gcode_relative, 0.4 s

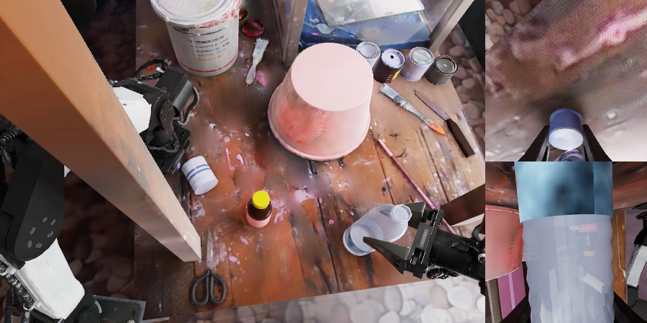R 208 -199 129, 34 86 -38, -92 39 5, 60. L 328 205 17, -1 -2 -100, 94 -34 -1, 31. Camera 51 18 718, 39 5 -92, 12 -99 0

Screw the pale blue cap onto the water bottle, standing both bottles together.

T1 G91 G1 X5.9 Y17.9 Z28.8 A-4.3 B-1.3 C5.7 S19.2
T2 G91 G1 X-10.9 Y3.2 Z40.9 A0.4 B-0.2 C1.4 S0.0
